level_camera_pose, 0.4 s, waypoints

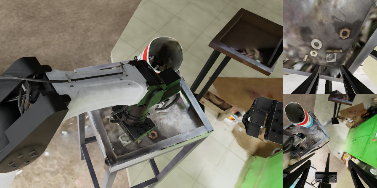R 322 385 204, 10 87 48, 97 2 -23, 95. L 83 636 285, 1 100 1, 62 1 -78, 52. Camera 694, 15 83 54, 98 -18 0
R581596301510587548597502477095 L521659321501600501562501422052

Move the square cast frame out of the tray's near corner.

L520670320500600500562500422052
